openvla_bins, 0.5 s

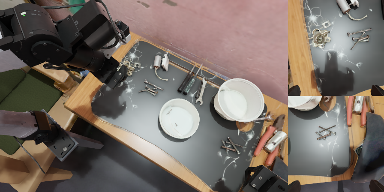R 295 209 378, 24 1 97, 79 58 -20, 92. L -94 -85 485, 28 3 96, 75 62 -24, 92. Camera 619, 0 -35 -94

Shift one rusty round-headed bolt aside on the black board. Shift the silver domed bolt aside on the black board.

121 120 158 126 128 128 255 156 152 147 126 126 130 255
